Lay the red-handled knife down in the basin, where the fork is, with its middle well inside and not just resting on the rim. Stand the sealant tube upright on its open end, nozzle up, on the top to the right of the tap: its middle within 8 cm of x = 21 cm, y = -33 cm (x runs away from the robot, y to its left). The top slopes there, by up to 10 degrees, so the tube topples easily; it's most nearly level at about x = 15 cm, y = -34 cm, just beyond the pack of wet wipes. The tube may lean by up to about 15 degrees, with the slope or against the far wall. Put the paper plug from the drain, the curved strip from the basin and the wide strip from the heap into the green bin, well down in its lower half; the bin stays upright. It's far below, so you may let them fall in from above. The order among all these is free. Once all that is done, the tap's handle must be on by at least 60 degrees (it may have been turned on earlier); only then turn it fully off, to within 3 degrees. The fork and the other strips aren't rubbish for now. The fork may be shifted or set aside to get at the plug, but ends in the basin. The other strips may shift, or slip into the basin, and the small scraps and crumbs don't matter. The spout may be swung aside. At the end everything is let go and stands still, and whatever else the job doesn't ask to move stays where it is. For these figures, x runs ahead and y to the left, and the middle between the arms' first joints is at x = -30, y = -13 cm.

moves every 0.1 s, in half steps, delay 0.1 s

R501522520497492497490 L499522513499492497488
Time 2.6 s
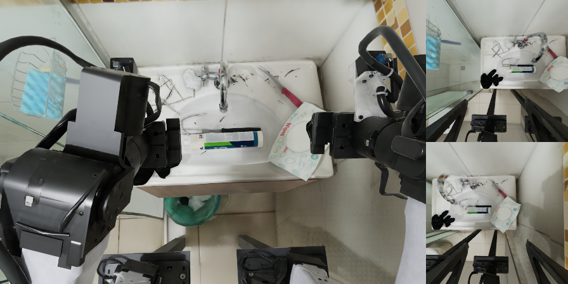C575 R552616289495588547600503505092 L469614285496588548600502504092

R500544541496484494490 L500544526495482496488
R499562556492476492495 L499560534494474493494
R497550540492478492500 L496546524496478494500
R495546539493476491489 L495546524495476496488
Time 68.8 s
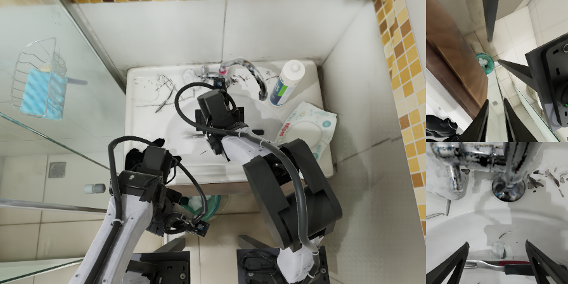C575 R504699327497581559600499507090 L474684249514597480460488409022

R503512503
R503512503
R503512503
R503512503
R504510502
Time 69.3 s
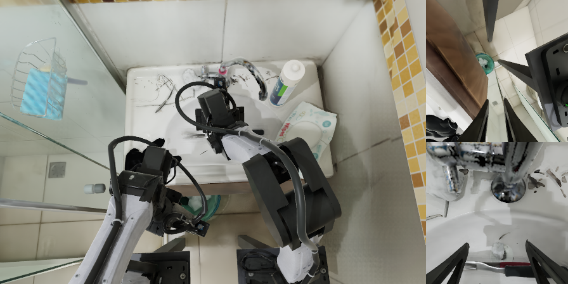C575 R504700327497581559600500506090 L474684249514597480460488409022

R502506501
hold
hold
hold
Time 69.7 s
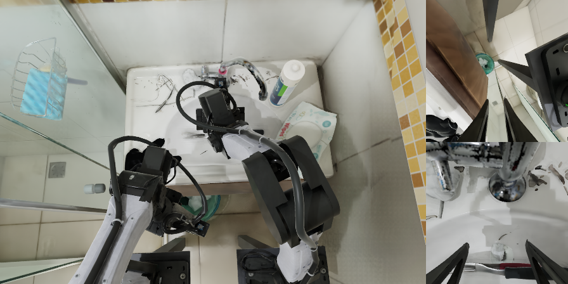C575 R504700328497581558600500506090 L474684249514597480460488409022

hold
R502522501 L496496509503484499500
R501544503 L494492519505468498500
R502558496496500498500 L494488526508456497500
R503558488494498498500 L493484532509450495500
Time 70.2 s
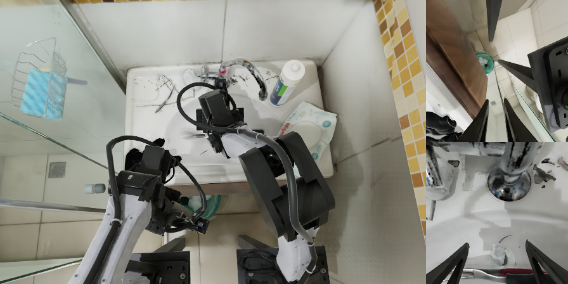C575 R505706328497582557600500505090 L473683251516597483469488406022

R501540477490498498500 L494480534511446494506
R500528463486500498500 L496480535511444494506
R501520451483500499500 L496478537511444494505
R499516445482500501500 L496478537509444493500
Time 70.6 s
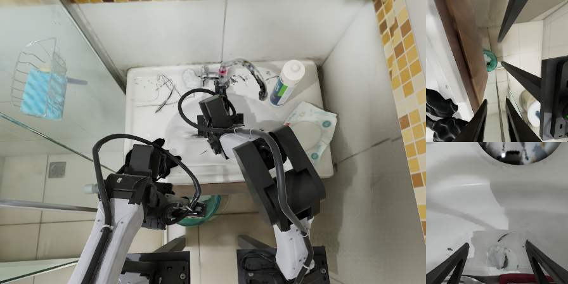C575 R505711325498585553600499505090 L472682255520598491491493401028

R499510439480498501500 L494478536509442493500
R500504433478498500500 L495474539511442494500
R494492437480498501500 L494474541511442494500
R489482442484498502500 L492474540511442494500
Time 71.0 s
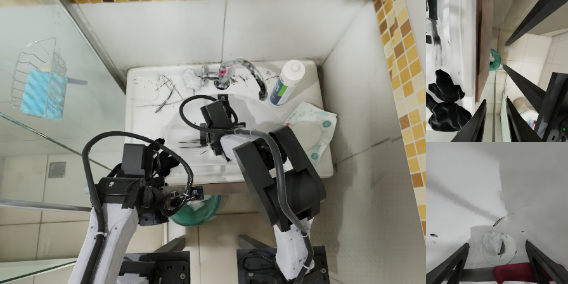C575 R508715316500592540600498504090 L472680260523597501521497402030

R486482440485496505500 L490474539511442494506
R488484439487496505500 L490472541511440494506
R489486452492496503500 L490474541511440494505
R488488467495496502500 L488474540511440494500
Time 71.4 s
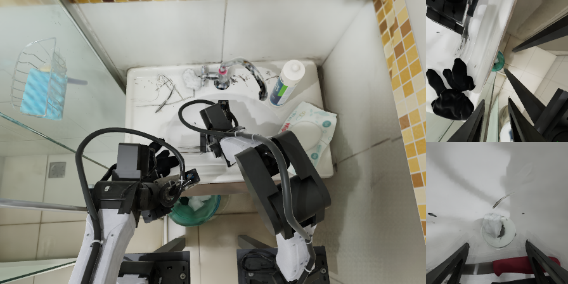C575 R508714310500594533600499504090 L471679264523597510543499410036

R489466485506496502500 L486472540510440496500
R491444496514496502500 L482474538510440496500
R491416496521496502500 L484476539512444498505
R491400496525496502500 L487476538512448498505
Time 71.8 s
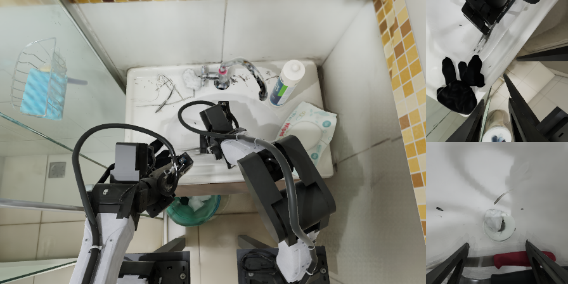C575 R507711309498594535600500504090 L470677269522596520566501425038

R494402493524498499500 L487480531509454499500
R506408481520498498500 L495484533509458499500
R517414470518498494500 L502486538509460499500
R522412463518498494500 L504488538508460501500
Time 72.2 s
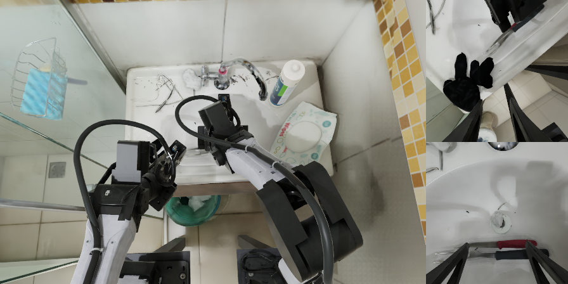C575 R507696310496589545600502504090 L470676273518595527580502440042

R513434473515498495500 L499490530506468502500
R525446465510498496500 L510498539506468502500
R542456450504498495500 L524504551508468501500
R554450442504498495500 L535510558506466500500
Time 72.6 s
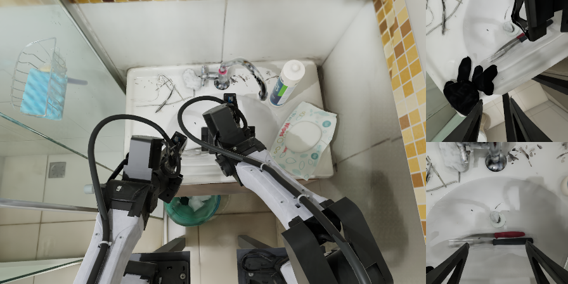C575 R509685306497587549600502504090 L473677278514594531588503452042

R539456462506496496500 L519504543504470502500
R544460462503496497500 L524508547506472502500
R553466450500494496500 L534510555508474501500
R560460443 L547518560508476501500
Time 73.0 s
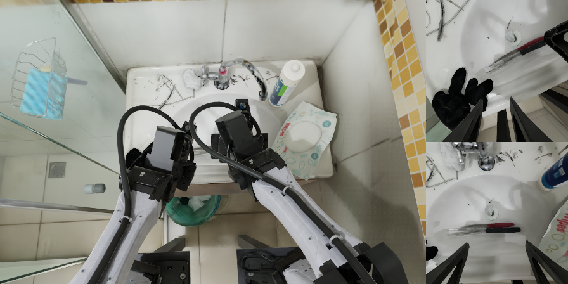C575 R518677298498587549600500503090 L482681286512593534592502462042

R540466460503494499500 L529510545506478502500
R538470460501492498500 L530510547506478502500
R548472453499492497500 L537512556507478503500
R558462448501492498500 L549518566508478501500
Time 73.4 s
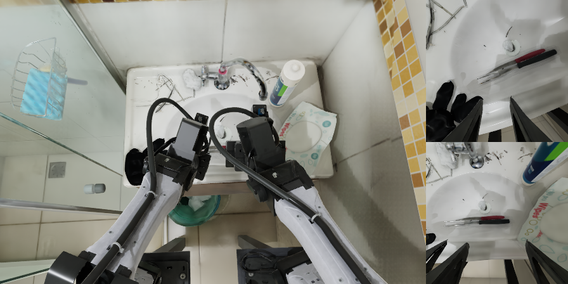C575 R525671293498587549600501502090 L488685291509593534595502468042

R539470462503492499500 L530512547507480503500
R538474466501490498500 L526512547507480503500
R546474463498490499500 L527514555510482502500
R557458461503490499500 L536520565511482500500
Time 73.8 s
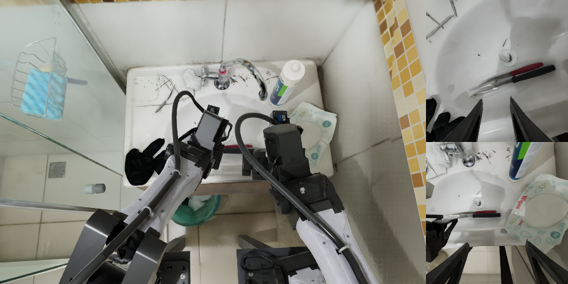C575 R534666287499588548600501501090 L495689298507593536597502475042

R535460478507488499500 L522514546508486501500
R532452485509486499500 L516514545508488501500
R542450483506488500500 L515516552510490502500
R554440479507488499500 L521524560510492502500
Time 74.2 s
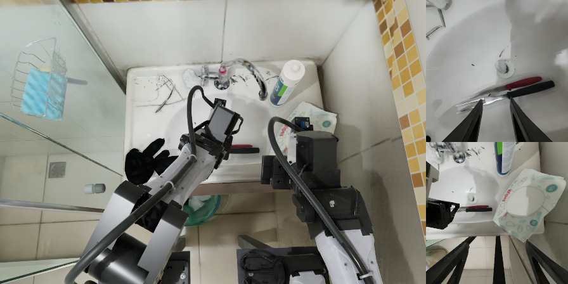C575 R543661282499589546600501500090 L501694304506592538598502480042

R534450490510486498500 L513518542507494503500
R509468499510484498500 L511520546508496501500
R494484500507484499500 L513520553511496500500
R492488499507488499500 L512524555511496500500
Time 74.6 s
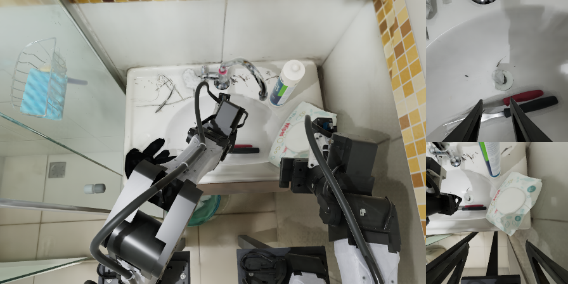C575 R550655280499588547600501501090 L504699311507591541598501481042

R496488500507492499500 L502516538507496503500
R496488500507494499500 L501512535507496503500
R496488500507494499500 L502508538508496501500
R498490499504496500500 L502510538508496501500
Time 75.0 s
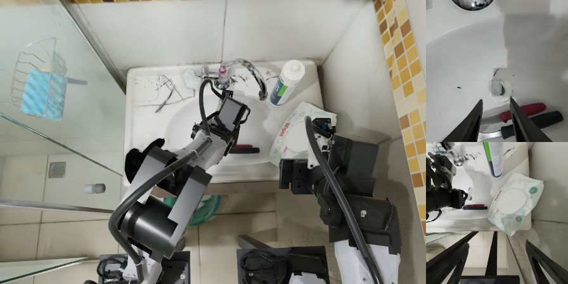C575 R549655280498588548600501504090 L507703316508590543598500481042

R498496499 L498510532506496502500
L496506531506496502500
L496504531507496503500
L496504531508496501500
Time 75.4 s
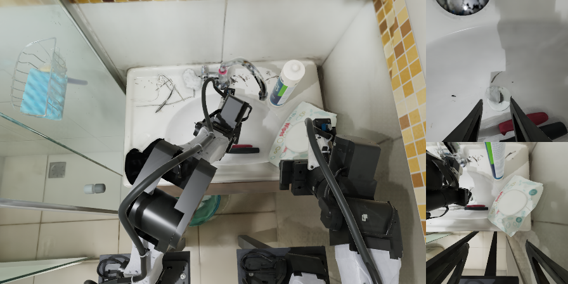C575 R549654280497587549600501505090 L508705318508589544598500481042

L497506529506496502500
L494504526506496502500
L493500521506496502500
L491498518506496502500
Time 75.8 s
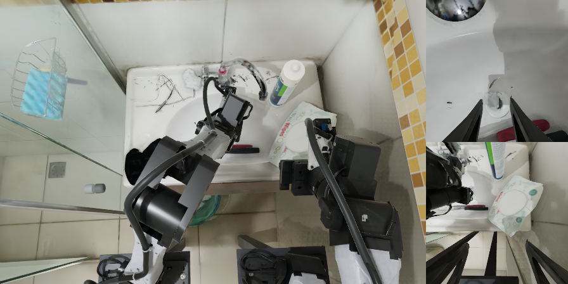C575 R549654280497587549600501505090 L509707320509589545598500481042

L491496516503496503500
L489498515503496503500
L489498515503496503500
L490498513503496503500
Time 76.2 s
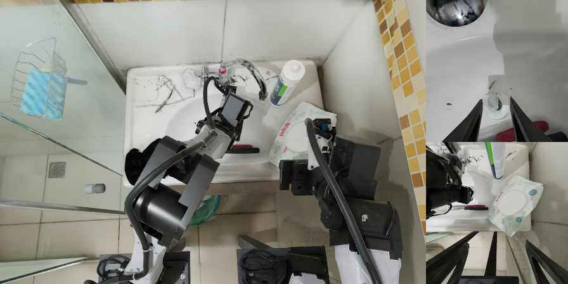C575 R549654280497587549600501505090 L510707321509588546598499481042

L491498511
L490498509
L491500505
L492500503
